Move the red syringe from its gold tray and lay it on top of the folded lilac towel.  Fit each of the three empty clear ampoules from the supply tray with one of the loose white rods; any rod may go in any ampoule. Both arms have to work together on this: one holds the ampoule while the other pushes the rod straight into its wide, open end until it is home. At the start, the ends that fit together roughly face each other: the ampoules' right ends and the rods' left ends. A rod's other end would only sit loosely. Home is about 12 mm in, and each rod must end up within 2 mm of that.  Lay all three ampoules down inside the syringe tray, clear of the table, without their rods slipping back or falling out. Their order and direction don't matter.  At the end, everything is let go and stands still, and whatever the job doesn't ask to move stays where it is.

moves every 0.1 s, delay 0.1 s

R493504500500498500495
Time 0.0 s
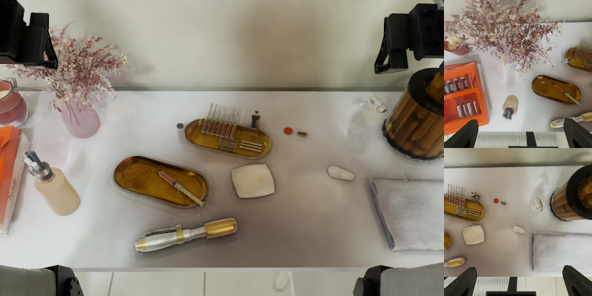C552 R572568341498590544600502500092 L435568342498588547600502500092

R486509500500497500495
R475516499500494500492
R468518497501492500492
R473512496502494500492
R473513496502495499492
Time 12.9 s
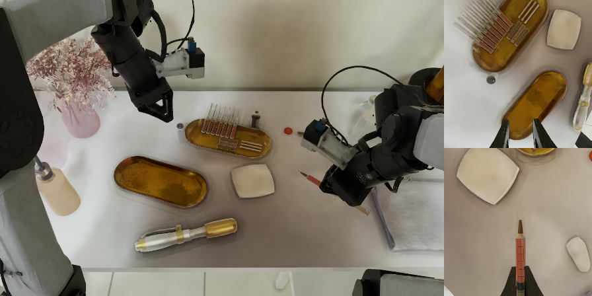C552 R558629328468591526567503574009 L480612358532595499535487407026

R530493505505495501500 L523507507499515496500
R531491507506495500500 L523508507499515496500
R535491505505495500500 L524508508500516495500
R543492504505497500500 L527510509499518495500
R533493506505496499500 L523508506499515495500
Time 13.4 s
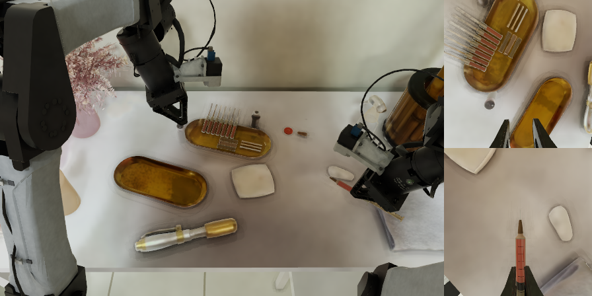C552 R571629326467591525567504574009 L486617360532594490519483403026

R534493505505496499500 L523509507499516495500
R538493503505496499500 L524508507499516495500
R546494502505497499500 L528511509499518495500
R535494503505497499500 L524510506499515495500
R536494503504497499500 L522509506500514495500
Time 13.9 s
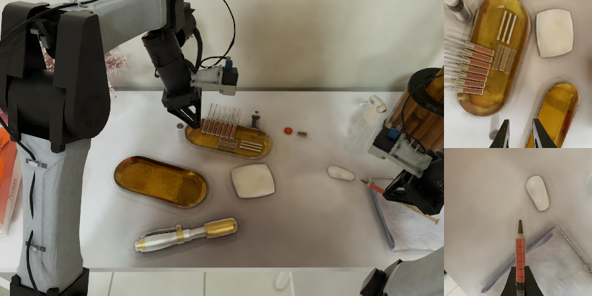C552 R585629325467591525566503575009 L493623362530593480501479402026

R539494502503497499500 L521508506499514495500
R548495501503498498500 L523509508499515495500
R536496501503498498500 L520508505499512495500
R537498499503498497500 L521509504499513495500
R537498497502498498500 L521508504499513495500
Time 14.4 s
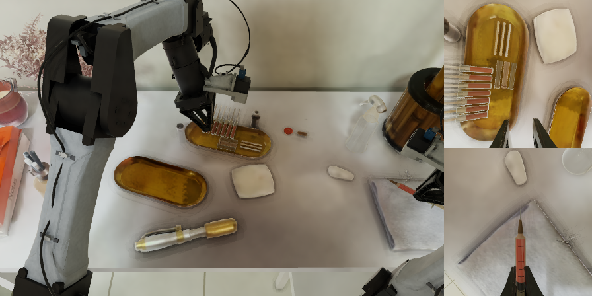C552 R600629325466590526564502577009 L498628364527592472485476404026

R536499498 L520507505500512495500
R530504498 L518508503499510496500
R524508498 L515506503499509496500
R519508498 L513503503500507496500
R515509500 L510502501500505496500
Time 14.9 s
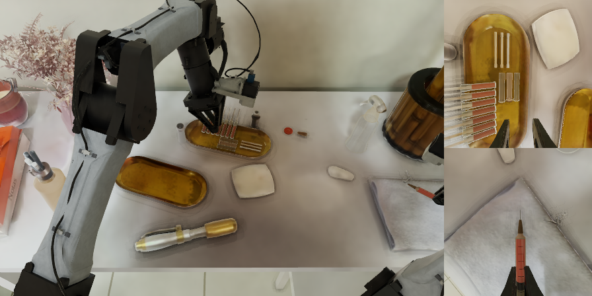C552 R608631323465590526563502578009 L502630366525592469476475406026

R513509501501501497500 L509500499500503496500
R511510500 L508499499500502497500
R508510498 L508500499500502497500
R504511496 L508500499500502497500
R502512496 L507500499500502497500
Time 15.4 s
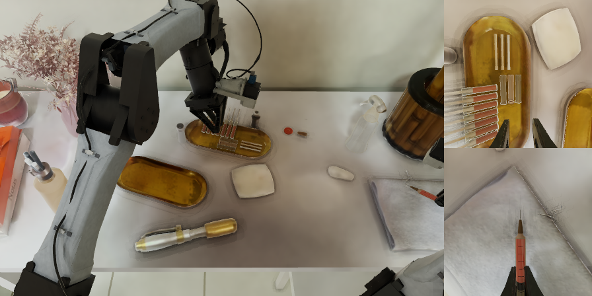C552 R611634325468591527562499578009 L502631366525592468473475407026

R502513495 L505500500
R502513495 L503500500
R501510495
R501506495
R502504496
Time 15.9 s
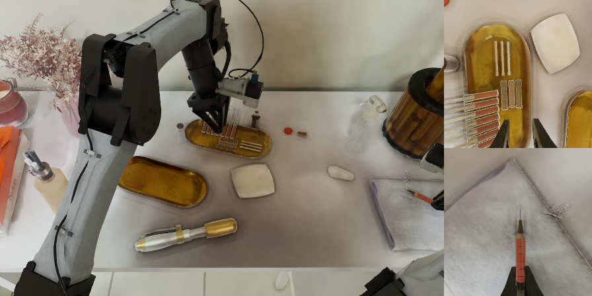C552 R611637324467591526562499578009 L504631366527591468471476407026

R503504496
R503504496
R503504496
R502503497
R501502498
hold
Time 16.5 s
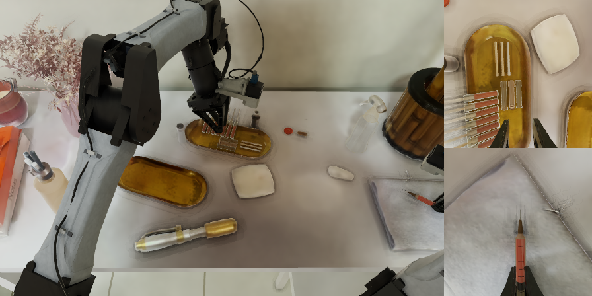C552 R611638324467591526563500578009 L504631366527591468471476407026

hold
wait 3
R500500500500500500515 L501502499
R500500500500500500515 L503503498
R500500500500500500509 L504506496499499500500
L505509493
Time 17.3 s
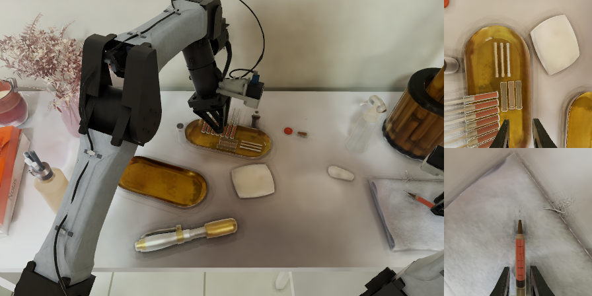C552 R611638323467591526563500577023 L505631366527591468471476407026

R502493501501500498500 L503512492496498502500
R504487502503500496500 L501512492495498502500
R506480504505500493500 L500510495496497502500
R508474505506500490500 L498512496496497502500
R508471506507500490500 L498511496497497502500
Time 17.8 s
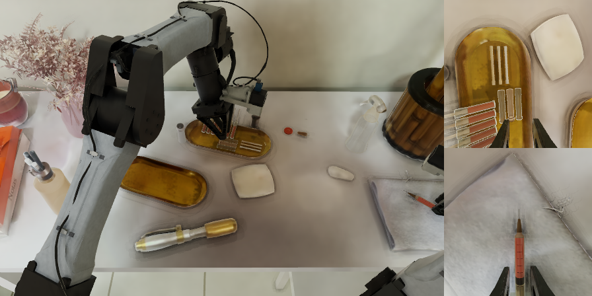C552 R612636324470591528563497577023 L506635364526590466470474408026

R506474505506500491500 L498510496496498501500
R505479504505500493500 L498509496496498501500
R504481503504500494500 L499507498498498501500
R504482503504500494500 L499504498
R504482503504500494500 L499503498
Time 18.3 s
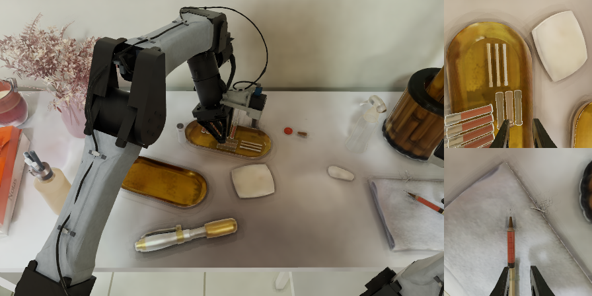C552 R614630325476592532563490577023 L506637364525590464471472409026

R504481503504500494500 L498502497498498501500
R504482503504500494500 L498502497498498501500
R503485503503500495500 L499501498
R503487502503500496500
R502489502502500497500
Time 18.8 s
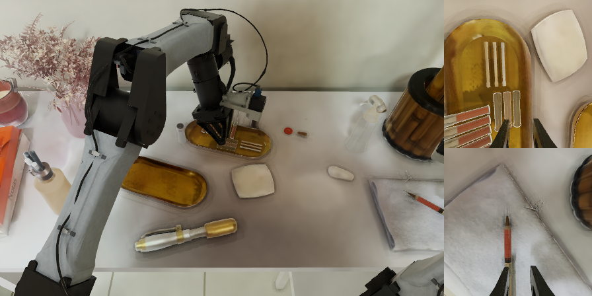C552 R614628325479592534563486577023 L506638363525590463472470409026

R502489502502500497500
R502489502502500496500
R503489503503500496500
R502491502502500497500
R501495502
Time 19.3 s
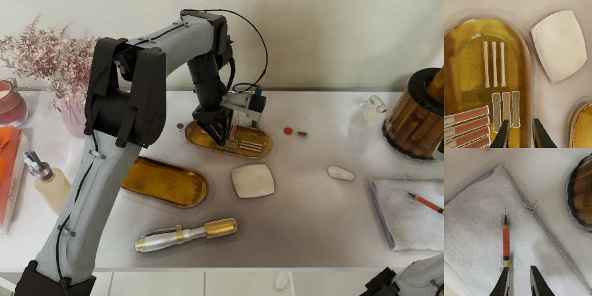C552 R614626325481592535562484577023 L506638363525590463473470409026

R500498501
R500498501
R500498501
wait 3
L499501500500500500495
L499504500499500500495
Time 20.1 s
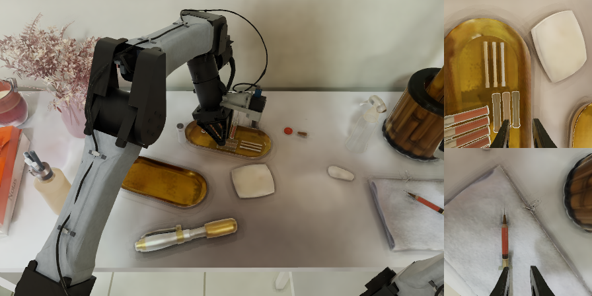C552 R615626325482592535562483576023 L506638363525589463473470409024

L499506499499500501492
L499508499498500501492
L498510499498500501495
L499511499
L500512498
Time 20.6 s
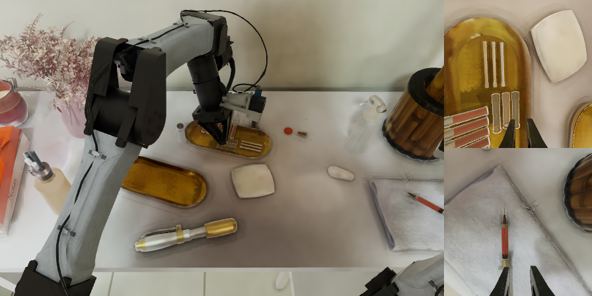C552 R615625325482592535562483576023 L506638363525589463473470409014

L500512497497500501500
L502511496497500501500
L503512496
L503514496
L503515495
L503513496497500502500
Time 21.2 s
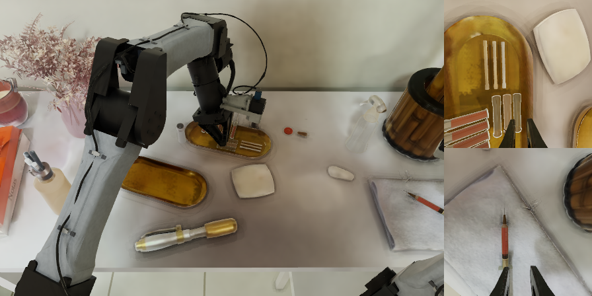C552 R615625325482592535562483576023 L506640363525589463473470409014

L503511498
L503511499
L503510500
L503507500
L503505500
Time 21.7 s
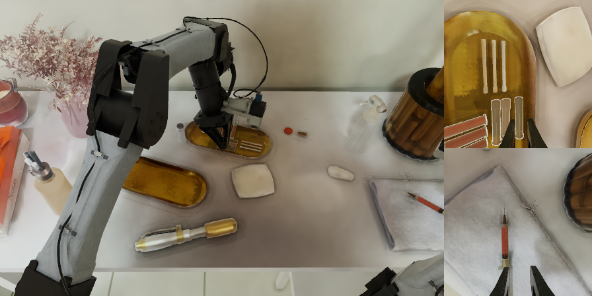C552 R615625325482592535562483576023 L506642363525589462474468409014

L502505499
L501503499
L500502500
L500502500
L500502500
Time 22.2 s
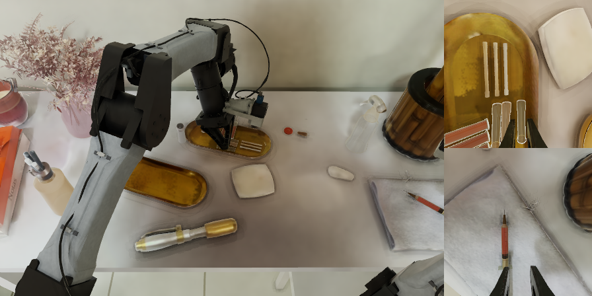C552 R615625325482592535562483576023 L507642363524589461474468409014

L500502500
L500502500
L500502500
L499502500
L499502499
L499502499
L499502499
R494500503500499501500 L499502499500500500495
R488501506 L499502499500500500495
R476501510500497502500 L499501498500500500495
R464503514500495503500 L499501498499500500495
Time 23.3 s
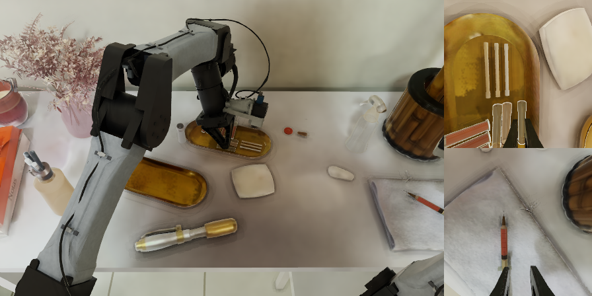C552 R614625326482592536562482577023 L507642363524589461473468409009

R455507514499494505500 L498501498500500501495
R451509513499495506500 L498501498500500501495
R454509511498496506500 L498501498500500501506
R455509510498497507500 L499496499501501500500
R455509511498497507500 L499492500
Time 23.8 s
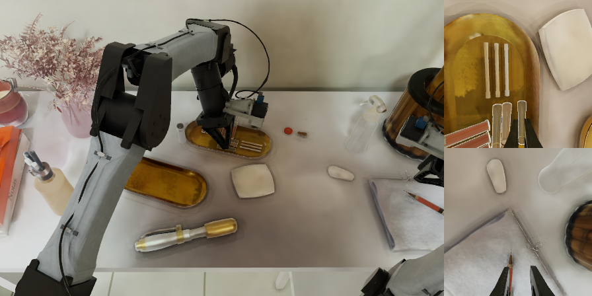C552 R599624334478591535554481582023 L507642363525589461474468409008

R454510510497496507500 L499488501503501499500
R453509510497496506500 L501477504506501498500
R453509510497497506500 L501467505508501497500
R454509509497497506500 L502458508511501496500
R455510509497497507500 L499444510514498495500
